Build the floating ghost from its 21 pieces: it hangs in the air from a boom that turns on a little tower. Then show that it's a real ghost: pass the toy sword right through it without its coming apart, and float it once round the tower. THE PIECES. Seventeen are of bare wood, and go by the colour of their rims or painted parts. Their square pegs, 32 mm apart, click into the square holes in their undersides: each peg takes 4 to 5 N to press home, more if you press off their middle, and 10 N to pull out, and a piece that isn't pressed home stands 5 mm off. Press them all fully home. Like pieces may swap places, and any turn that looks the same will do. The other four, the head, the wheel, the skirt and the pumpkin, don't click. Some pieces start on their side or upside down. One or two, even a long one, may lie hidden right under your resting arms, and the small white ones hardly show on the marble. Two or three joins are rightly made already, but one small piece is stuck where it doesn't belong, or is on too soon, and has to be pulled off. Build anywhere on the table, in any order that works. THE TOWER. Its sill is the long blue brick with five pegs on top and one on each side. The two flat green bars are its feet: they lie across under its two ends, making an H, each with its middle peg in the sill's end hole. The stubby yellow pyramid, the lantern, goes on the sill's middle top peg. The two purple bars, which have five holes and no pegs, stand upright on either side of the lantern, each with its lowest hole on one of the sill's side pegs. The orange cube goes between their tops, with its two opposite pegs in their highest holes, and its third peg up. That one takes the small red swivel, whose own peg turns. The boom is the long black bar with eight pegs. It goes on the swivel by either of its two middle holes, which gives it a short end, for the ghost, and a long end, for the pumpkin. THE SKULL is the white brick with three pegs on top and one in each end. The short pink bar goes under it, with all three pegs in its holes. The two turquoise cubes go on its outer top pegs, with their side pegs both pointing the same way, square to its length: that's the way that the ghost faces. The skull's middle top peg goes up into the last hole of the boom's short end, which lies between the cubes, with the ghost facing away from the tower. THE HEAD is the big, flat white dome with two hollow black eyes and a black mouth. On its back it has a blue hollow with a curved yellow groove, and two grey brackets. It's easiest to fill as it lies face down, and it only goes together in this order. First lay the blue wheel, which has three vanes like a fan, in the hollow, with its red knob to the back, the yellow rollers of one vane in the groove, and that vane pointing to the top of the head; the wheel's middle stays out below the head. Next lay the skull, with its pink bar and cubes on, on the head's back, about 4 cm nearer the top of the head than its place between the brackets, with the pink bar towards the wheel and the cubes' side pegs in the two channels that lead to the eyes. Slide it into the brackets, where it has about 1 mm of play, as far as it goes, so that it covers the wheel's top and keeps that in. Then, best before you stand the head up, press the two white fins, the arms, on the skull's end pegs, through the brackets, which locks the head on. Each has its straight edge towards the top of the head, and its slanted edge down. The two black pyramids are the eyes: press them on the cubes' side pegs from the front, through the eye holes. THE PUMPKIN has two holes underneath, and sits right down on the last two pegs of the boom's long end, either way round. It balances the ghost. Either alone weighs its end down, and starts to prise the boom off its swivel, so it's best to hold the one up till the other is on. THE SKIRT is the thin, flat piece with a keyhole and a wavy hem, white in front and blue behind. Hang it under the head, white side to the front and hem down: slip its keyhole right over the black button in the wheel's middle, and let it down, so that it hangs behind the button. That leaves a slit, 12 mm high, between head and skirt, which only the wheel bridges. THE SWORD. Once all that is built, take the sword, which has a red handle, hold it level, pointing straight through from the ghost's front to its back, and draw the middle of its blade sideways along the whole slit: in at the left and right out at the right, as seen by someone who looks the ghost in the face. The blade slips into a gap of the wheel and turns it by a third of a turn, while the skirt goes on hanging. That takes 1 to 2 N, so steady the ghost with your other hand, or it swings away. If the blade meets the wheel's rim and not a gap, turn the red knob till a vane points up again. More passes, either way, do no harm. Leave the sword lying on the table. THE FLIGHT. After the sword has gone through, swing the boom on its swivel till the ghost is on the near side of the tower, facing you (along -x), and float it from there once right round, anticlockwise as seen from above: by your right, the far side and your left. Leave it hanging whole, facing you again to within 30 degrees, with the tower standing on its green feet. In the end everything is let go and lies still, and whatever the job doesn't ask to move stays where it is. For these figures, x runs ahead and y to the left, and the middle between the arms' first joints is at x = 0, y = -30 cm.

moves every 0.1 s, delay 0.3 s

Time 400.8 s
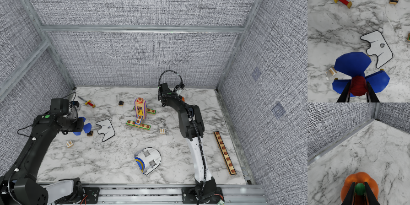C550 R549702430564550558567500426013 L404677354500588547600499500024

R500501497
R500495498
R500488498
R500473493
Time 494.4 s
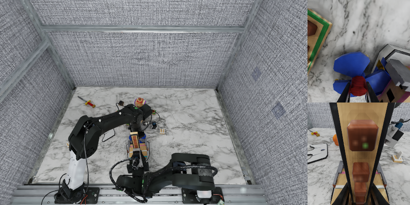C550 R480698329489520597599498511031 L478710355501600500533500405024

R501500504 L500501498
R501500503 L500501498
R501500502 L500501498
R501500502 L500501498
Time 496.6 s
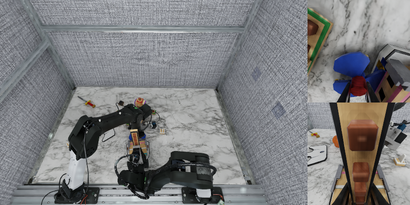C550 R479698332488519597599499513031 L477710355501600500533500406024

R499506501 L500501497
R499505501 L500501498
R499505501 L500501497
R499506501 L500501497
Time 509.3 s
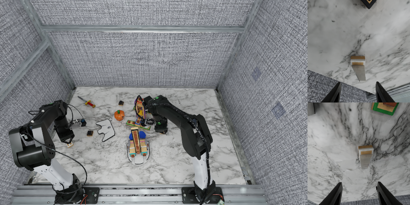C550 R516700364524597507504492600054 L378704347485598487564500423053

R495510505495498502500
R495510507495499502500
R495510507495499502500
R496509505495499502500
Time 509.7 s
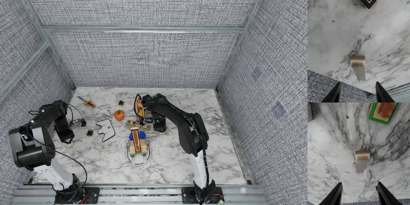C550 R514701366523597505501495600054 L378704347485598487564500423053

R498509502495499502500
R499508500496500501500
R499508500496500501500
R498508501497500501500
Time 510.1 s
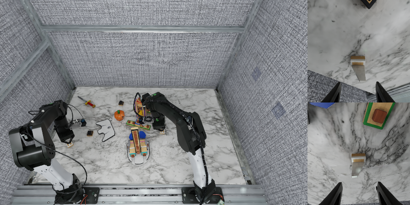C550 R513701368522597504500496600054 L378704347485598487564500423053

R498508501497500501500
R498508501497500501500
R498508501497500501500
R498508501497500501500
R498508501497500501500
R499508501497500501500
R500505500
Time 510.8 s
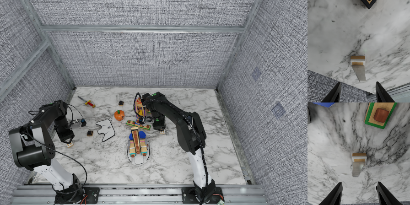C550 R513701368522597503500497600054 L378704347485598487564500423053

hold
hold
hold
hold
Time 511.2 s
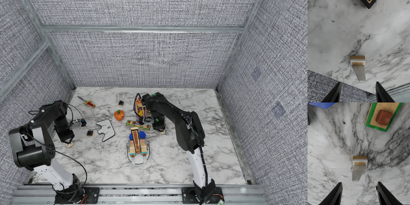C550 R513704368522598501500499600054 L378704347485598487564500423053

R501505501 L498505499
R502511501 L497511499
R504518502 L495517499
R505523501 L494519500501501501500
R505523500500499500500 L492517501
R502517501 L493510503
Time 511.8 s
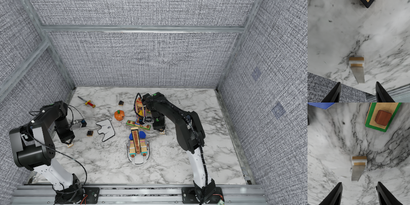C550 R513704368521598501500499600054 L378706346485598486564499423053

R501515502 L493508504
R500513502 L493508503
R502515501 L494509501
R503516499 L493509500
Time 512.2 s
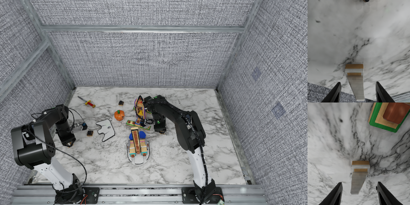C550 R514709368522598500499500600054 L378711346485598486564498423053

R503515499 L494507501
R502514499 L494507501
R502514499 L494507501
R502512499 L495505501
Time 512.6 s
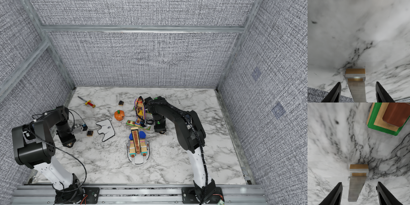C550 R515711369521598501499499600054 L377714346485598486564499423053

R503510499 L495502501
R502508499 L496500501
R502507498 L496500501
R502507498 L496500500
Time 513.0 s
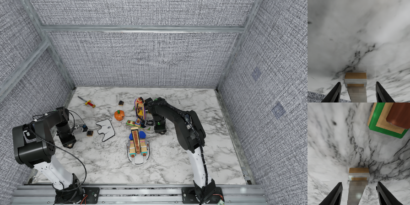C550 R515713369521598501499499600054 L377716346485598486564499423053

R502507497 L496500500
R502507497 L496500500
R502507498 L496500500
R502507497 L496500500
R502507498 L497500500
R502507498
R502507498
R502507497
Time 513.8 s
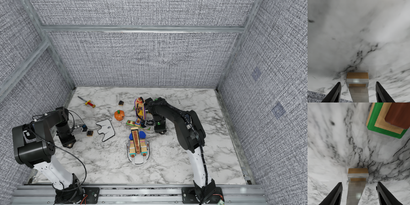C550 R515713369521598502499499600054 L376716346484598487564500423053

R502507497
R502506498
R501505499
R501505499
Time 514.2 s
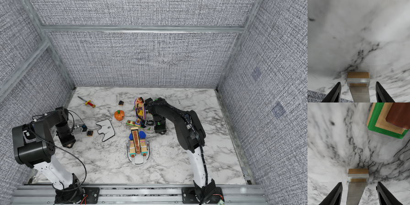C550 R515714369521598501499499600054 L376716346484598487563500423053

R501504499
R501504498
R502504498
R501503498
R501503499
R501502499
R501502499
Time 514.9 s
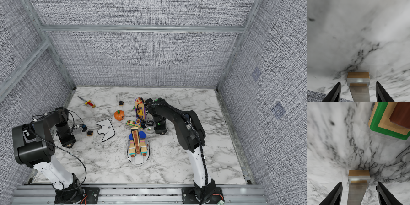C550 R515715369521598501499499600054 L376716346484598487563500423053

R501502499
R501502499500500500460 L500500500500500500460
R501502499500500500460 L500500500500500500460
R501502499500500500466 L500500500500500500467
R501501500500500500471 L500500500500500500471
R500501500500500500471 L500500500500500500471
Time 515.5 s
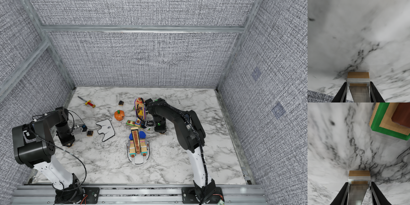C550 R515715369521598501499499600032 L376716346484598487563500423032

R501501500500500500471 L500500500500500500471
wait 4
R501495500 L500494500
R501490500 L500488500
R500482498499501503490 L506481499502500498490
R499474496498501506490 L511473500505500495490
R496473492497502513490 L522473502512500490490
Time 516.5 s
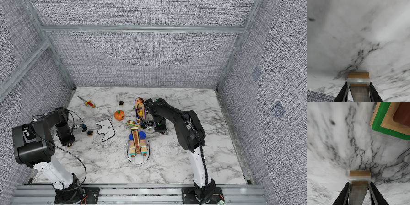C550 R515715369521598501499499600030 L376716346484598487563500423030

R493473490496502519490 L532475503517501486490
R490475487496502525490 L541483501520501481490
R488479485496502528490 L546491500520502478490
R485484485497502529490 L547493504520503476490
